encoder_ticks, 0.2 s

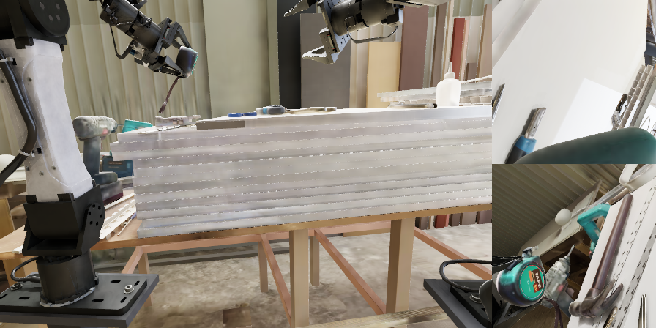R joints 31 71 70 -3 -18 52, 323 -47 410, 64 77 -6, 43 -42 -80, 92. L joints 4 85 103 -59 38 -72, 374 231 380, 64 -56 -52, 50 -21 84, 66. Camera -305 11 253, 97 12 -20, 11 -99 -5
2403,2855,2843,2011,1838,2641,92,2093,3015,3225,1373,2477,1224,66

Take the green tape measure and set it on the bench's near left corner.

2378,2895,2867,1928,1882,2597,92,2157,3007,3275,1326,2444,1348,25
